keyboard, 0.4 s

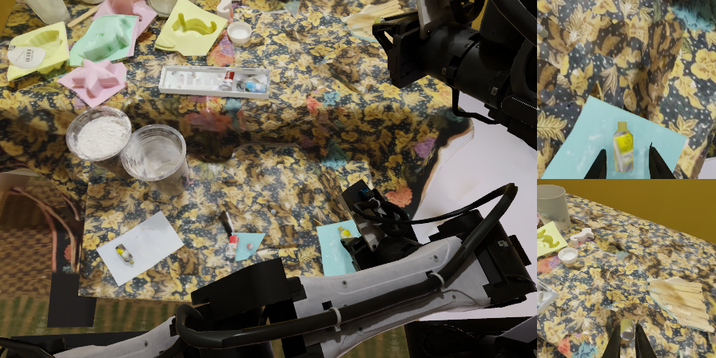R 161 313 353, -40 41 82, 88 -9 47, 11. L 156 535 120, -29 84 45, 83 -2 56, 32. Camera 562, 2 92 39, 100 -2 0

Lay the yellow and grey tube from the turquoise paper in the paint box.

R> x5 L> f1 s1 x6
